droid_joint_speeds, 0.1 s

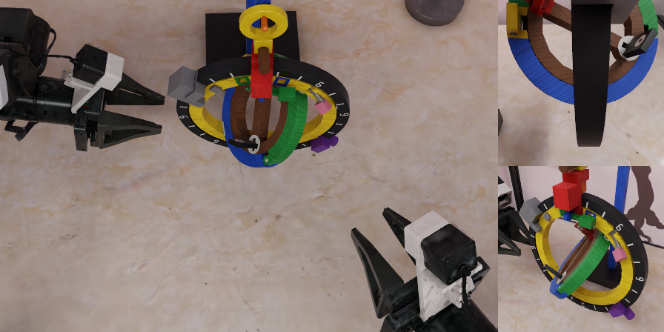R joints 81 29 34 -20 48 11, 154 -126 293, 85 51 -17, 51 -86 1, 36. L joints -4 111 74 -48 78 85, 347 122 170, -3 -98 -21, -100 4 0, 36. Camera -6 -1 845, 39 0 -92, 0 -100 0

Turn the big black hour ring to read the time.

[0.00, 0.00, 0.00, 0.00, 0.00, 0.00, 0.62, 0.01, -0.05, -0.04, 0.12, 0.00, -0.12, 0.62]
